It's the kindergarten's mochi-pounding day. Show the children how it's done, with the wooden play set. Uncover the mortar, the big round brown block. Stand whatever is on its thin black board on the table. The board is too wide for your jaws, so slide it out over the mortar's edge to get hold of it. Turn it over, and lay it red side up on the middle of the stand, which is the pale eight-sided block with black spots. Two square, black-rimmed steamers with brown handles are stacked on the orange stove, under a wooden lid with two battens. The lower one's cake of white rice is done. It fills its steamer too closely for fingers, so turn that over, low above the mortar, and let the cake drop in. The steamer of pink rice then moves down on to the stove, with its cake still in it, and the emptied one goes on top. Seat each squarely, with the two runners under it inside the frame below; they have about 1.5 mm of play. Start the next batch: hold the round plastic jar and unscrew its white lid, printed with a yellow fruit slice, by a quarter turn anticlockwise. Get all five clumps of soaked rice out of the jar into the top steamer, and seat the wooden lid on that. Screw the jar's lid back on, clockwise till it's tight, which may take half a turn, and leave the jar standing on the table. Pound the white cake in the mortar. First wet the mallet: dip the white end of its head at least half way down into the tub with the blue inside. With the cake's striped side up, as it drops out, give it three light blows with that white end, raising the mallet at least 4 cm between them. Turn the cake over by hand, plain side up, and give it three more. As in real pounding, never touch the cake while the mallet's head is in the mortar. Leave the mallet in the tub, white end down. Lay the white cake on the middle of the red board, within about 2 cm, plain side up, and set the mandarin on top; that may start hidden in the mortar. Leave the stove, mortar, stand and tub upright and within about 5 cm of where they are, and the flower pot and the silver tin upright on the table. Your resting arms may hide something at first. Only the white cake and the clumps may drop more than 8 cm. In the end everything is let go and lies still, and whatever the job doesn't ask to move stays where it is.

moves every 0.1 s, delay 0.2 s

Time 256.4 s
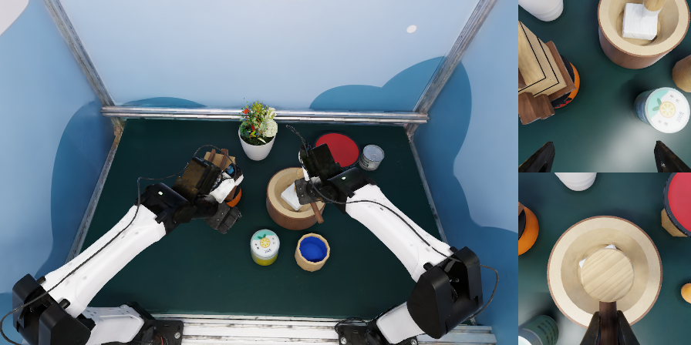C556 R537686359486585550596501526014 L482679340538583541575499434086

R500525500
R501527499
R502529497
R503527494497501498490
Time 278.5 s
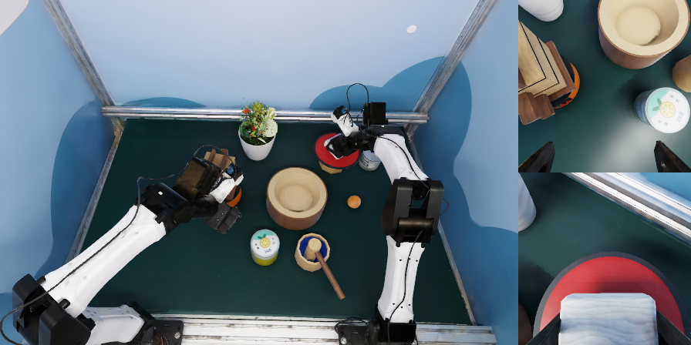C556 R569699415463575554583501556074 L482679340538583541575499434086

R500519500
R500516500
R500516500
R500516499497500500490
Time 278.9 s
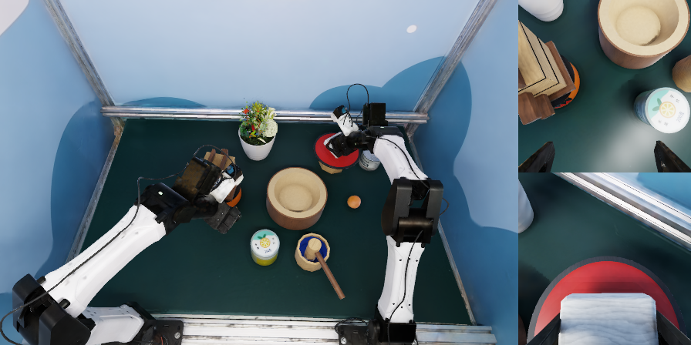C556 R569699416463574556583499556074 L482679340538583541575499434086

R500516499497500500490
R500516498497500500490
R500514498497500500490
R500508498
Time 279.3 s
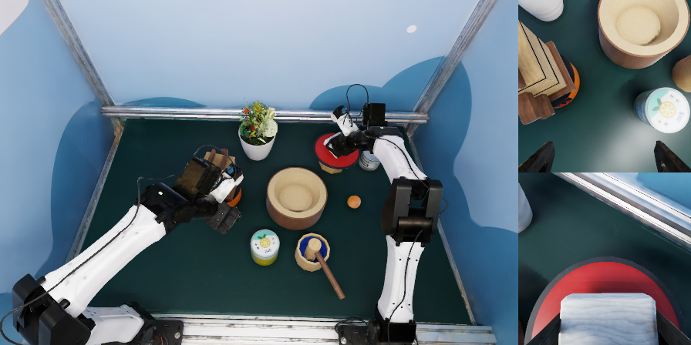C556 R569701416463574556583500556074 L482679340538583541575499434086

R500504499
R501504499
R501504499
R500504499
R500504499
R500504499
R501504499
R500504499
R500504499
R500504499
R501504499
R501504499
R501503499
R500503499499500500519
R500503499499500500519
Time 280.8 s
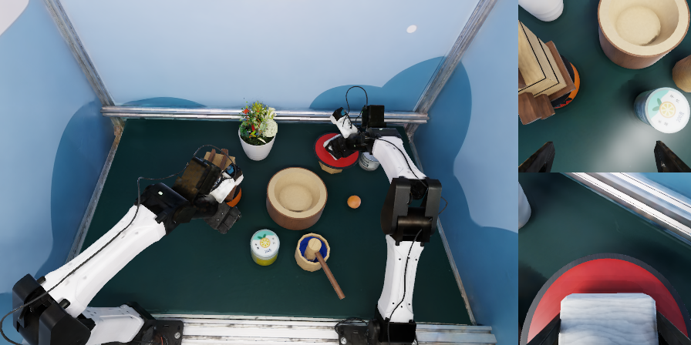C556 R569702416462575555583500556074 L482679340538583541575499434086

R500503499499500500517
R500493500
R501493499
R501493499
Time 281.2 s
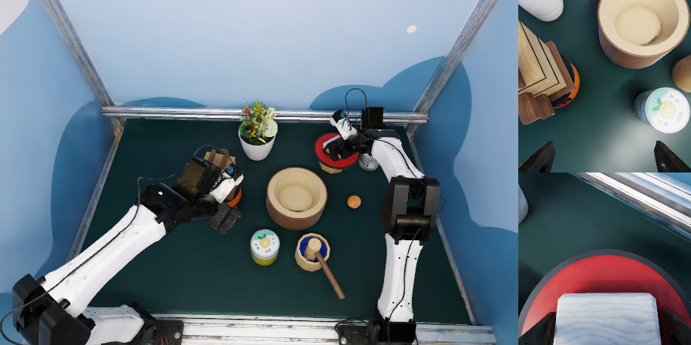C556 R569705416462575554583502556091 L482679340538583541575499434086

R503482493
R506471487499500499500
R510457479
R513443472
R518437468504502500500
R519435466508502500500
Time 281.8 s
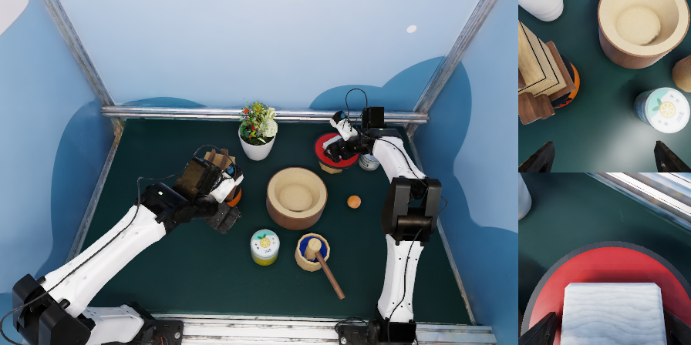C556 R570704412462578550582504557091 L482679340538583541575499434086

R513448473508501500500
R510464473507500500500
R509479469506500501500
R510487463505500501500
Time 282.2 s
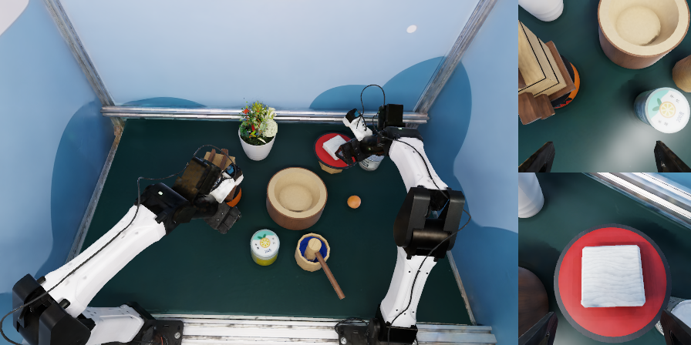C556 R576692402464578552584502554091 L482679340538583541575499434086

R513482465508501501500
R513476470511501500500
R511477471512500500500
R510482471511500500477
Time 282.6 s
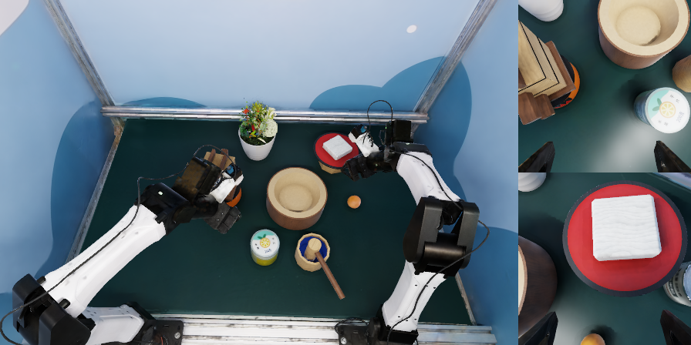C556 R580697388466581548585505552091 L482679340538583541575499434086

R511487471511500501477
R511490471510500501488
R510493472510500501500
R509495474510499500500
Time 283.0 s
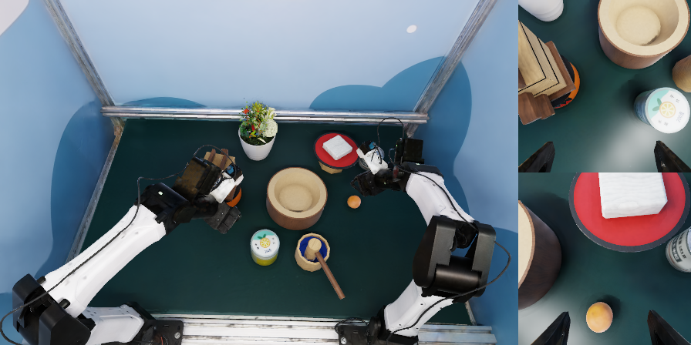C556 R584699375468581549587504550069 L482679340538583541575499434086

R508497476510499500500
R505491487509498500500
R502493495509498500500
R500495501510498500500
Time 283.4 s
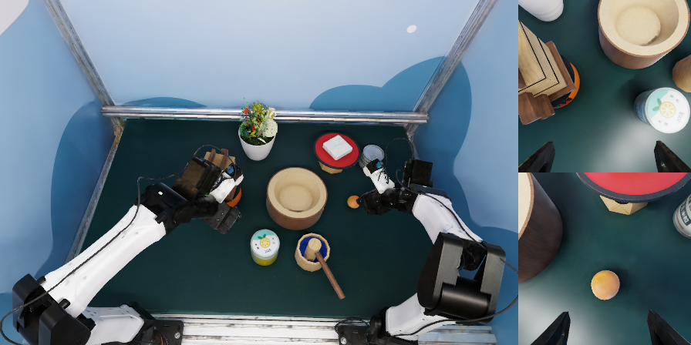C556 R588705363469581550588504548069 L482679340538583541575499434086

R499499498509499501500
R499498499508499501500
R500490504509499501500
R499487508509499500500
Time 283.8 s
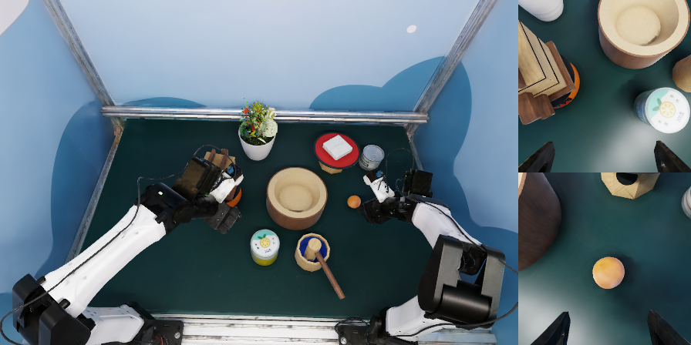C556 R588710359469581550588504548069 L482679340538583541575499434086

R498488509509499501500
R496491509508499501500
R495494509507499501500
R495496509506499501500
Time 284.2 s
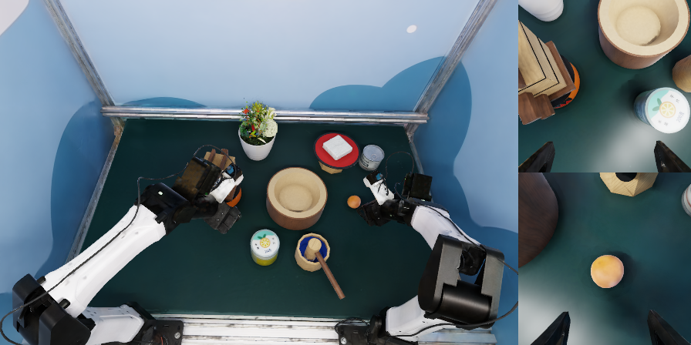C556 R589711359469580552588503548069 L482679340538583541575499434086

R496497508505499501500
R495497507504499502500
R495496505504499502500
R495494505504500502500
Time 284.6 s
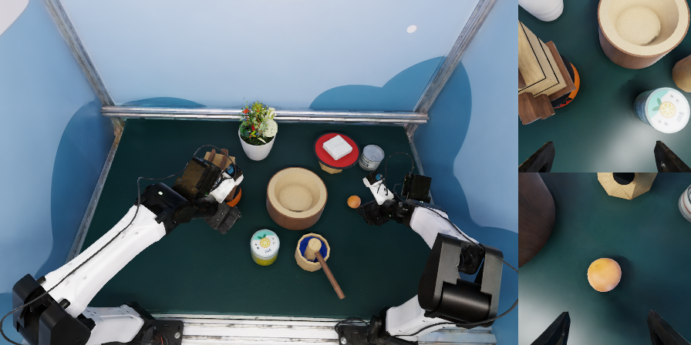C556 R589712360470579553588501548069 L482679340538583541575499434086

R495494504504500502500
R495493505503500502500
R496493504503499502500
R497493504503499502500
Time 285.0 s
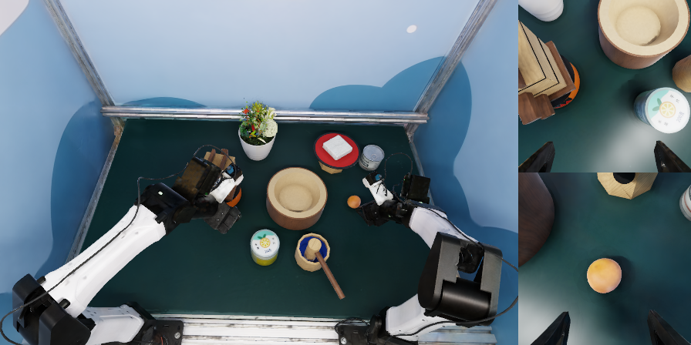C556 R589713361470579554588501548069 L482679340538583541575499434086

R498493504503499501500
R498494503
R499495502
R499496501
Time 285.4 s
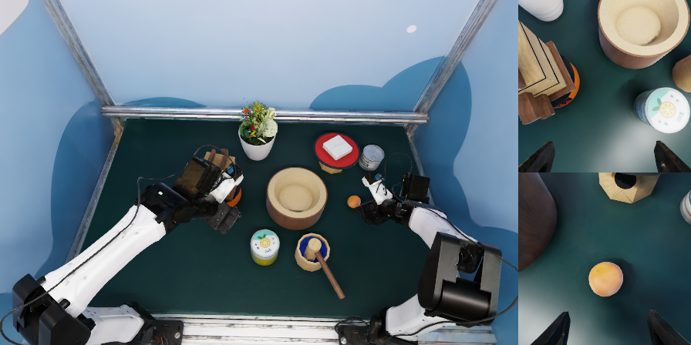C556 R588712361469578555588501548069 L482679340538583541575499434086

R500496501
R500497501
R500497501
R500497501
R501497501
hold
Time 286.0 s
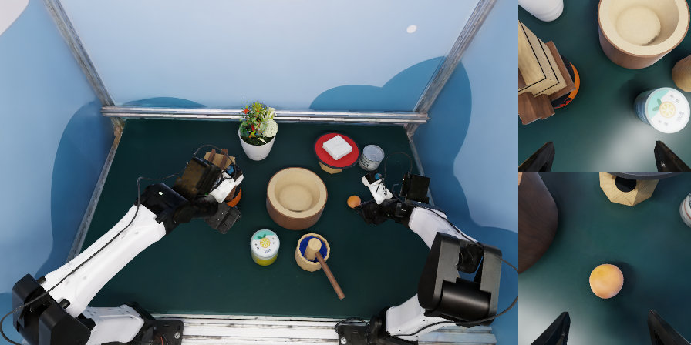C556 R587712361468577555587501548069 L482679340538583541575499434086

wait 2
R498506504
R495511509
R492517516
R493522518500501500500
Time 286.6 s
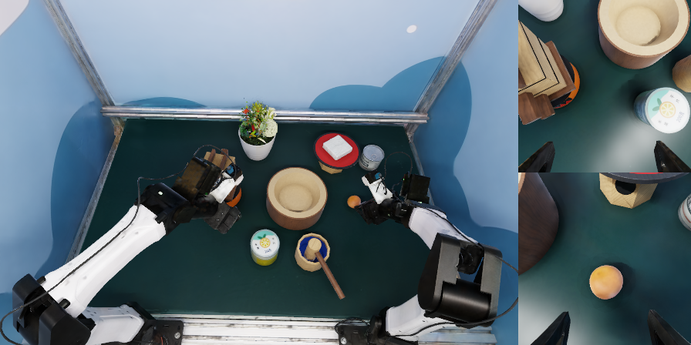C556 R587711362468576556587500549069 L482679340538583541575499434086

R497522519
R501516519501503499500
R502513516501503498500
R502513512500503498500
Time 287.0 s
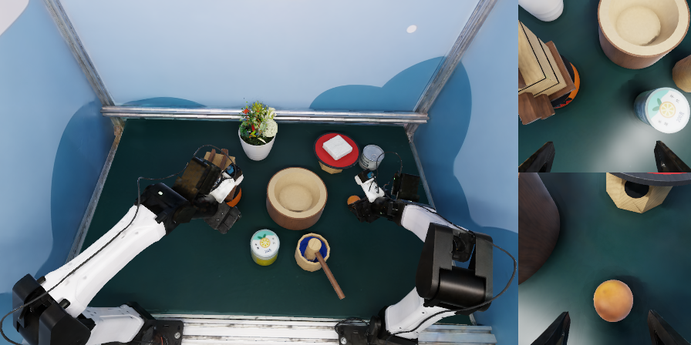C556 R583716366466576556586502550069 L482679340538583541575499434086

R502515508499502498500
R502516506498502498500
R502517506498502498500
R502517505498502499500
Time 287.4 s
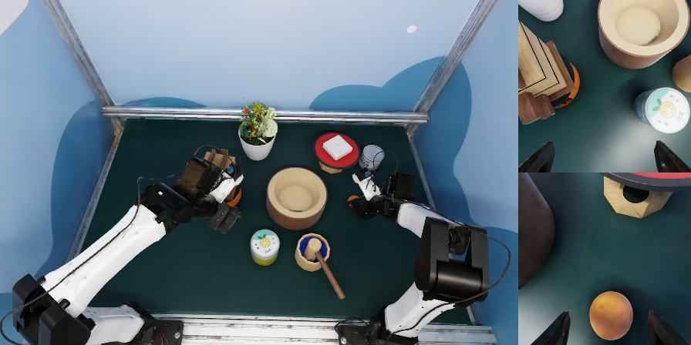C556 R583717368466575557587501550069 L482679340538583541575499434086

R502516504498503499500
R503513503498503498500
R503511502498502498500
R504512500497502498500
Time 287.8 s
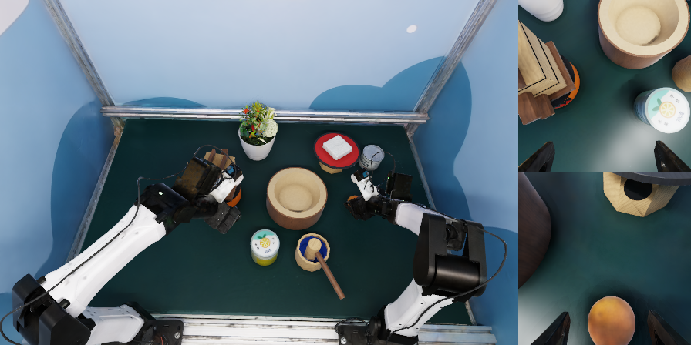C556 R582719370466575557587501550069 L482679340538583541575499434086

R504512500497502498500
R504512500497502498500
R504510500497502499500
R503506500
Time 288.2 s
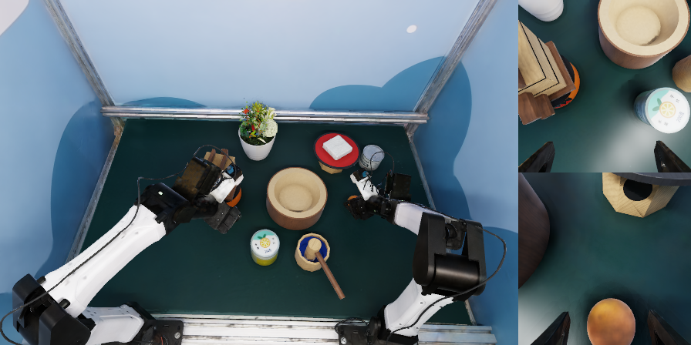C556 R582720370467575557587501549069 L482679340538583541575499434086

R502501501
R501499502
R501499502
hold
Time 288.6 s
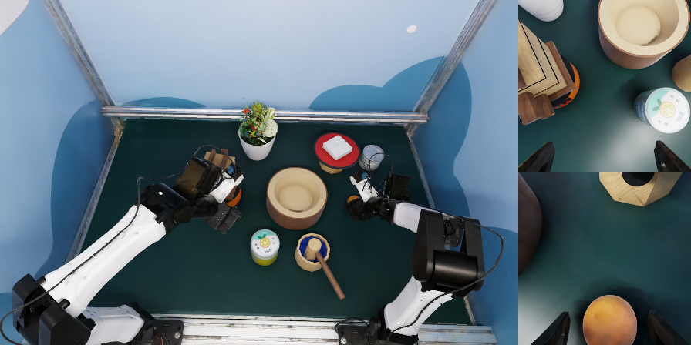C556 R583723369468577555588502548069 L482679340538583541575499434086

hold
hold
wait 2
R500499500500500500461
R499499500500500500461
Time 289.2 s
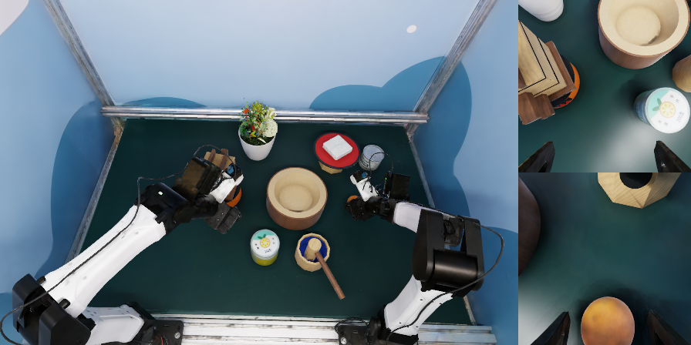C556 R583722370468577556588501548069 L482679340538583541575499434086

R499500500500500500480
R500500499500500500495
R500500500500500500495
R500500499500500500495
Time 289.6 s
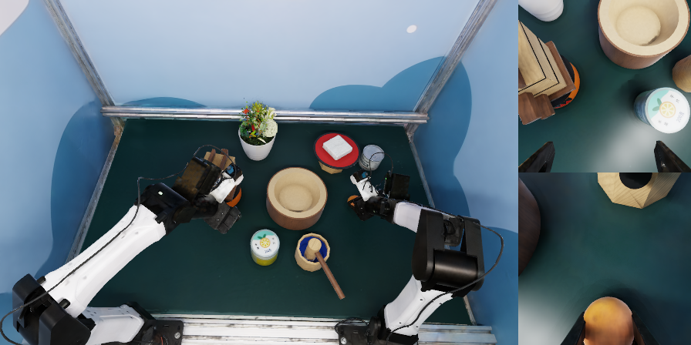C556 R583722370468577556588501548035 L482679340538583541575499434086

R500489498500500500505
R500478496
R500470498
R500462500
R500469502
R500481498
R499492495
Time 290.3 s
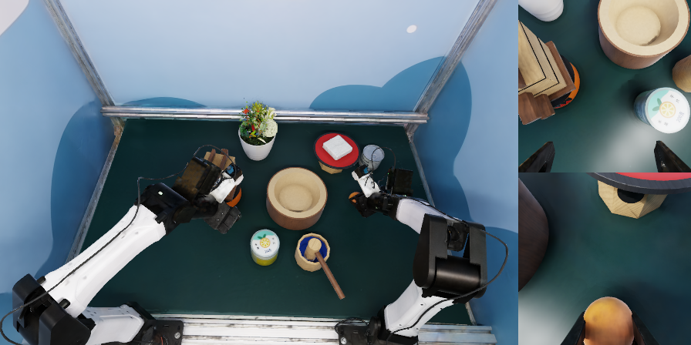C556 R583716371468577556588501548035 L482679340538583541575499434086

R499495494
R500493496
R500492497
R500492498
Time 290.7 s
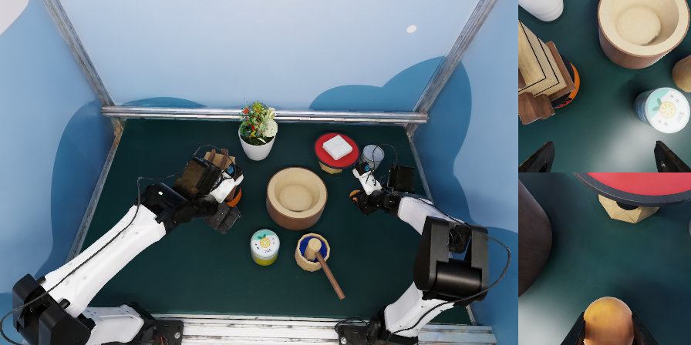C556 R583714370468577555588502548035 L482679340538583541575499434086

R500494499
R500498499
hold
hold
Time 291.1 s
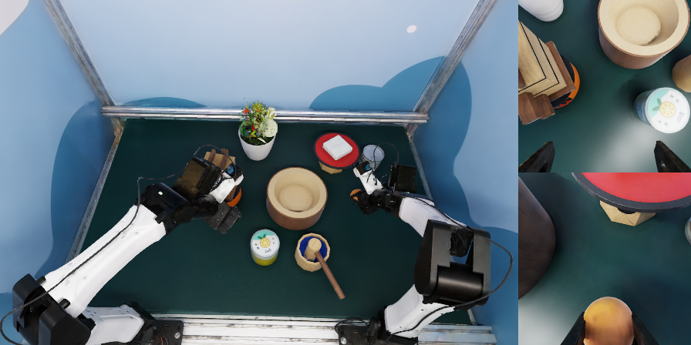C556 R583712370468577556588501548035 L482679340538583541575499434086

hold
R497492506
R495483512498499500500
R493464525499498500500
R490450534
R488450535498498500500
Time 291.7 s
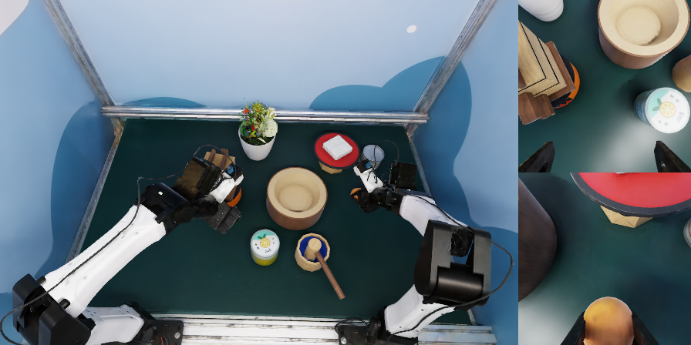C556 R583709372468577555587501549035 L482679340538583541575499434086

R487460531494498501500
R487478530491499501500
R486488531490499501500
R486503533490499501500
